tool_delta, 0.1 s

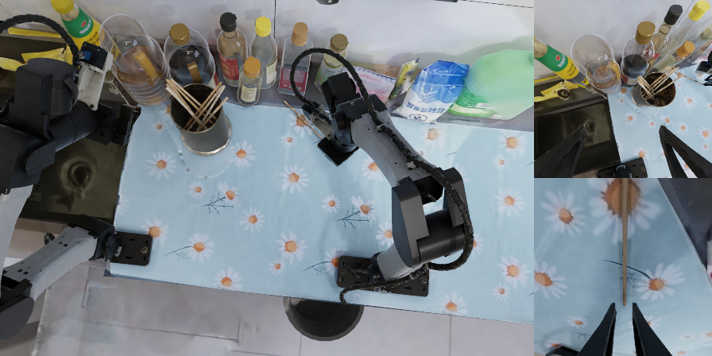R 162 988 261, 0 100 0, 73 0 68, 23. L -270 736 279, 23 79 56, 93 -1 -36, 93. Camera 1021, 0 98 20, 100 0 0

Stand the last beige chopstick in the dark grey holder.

R503501517500499499501 L500500500500500500501
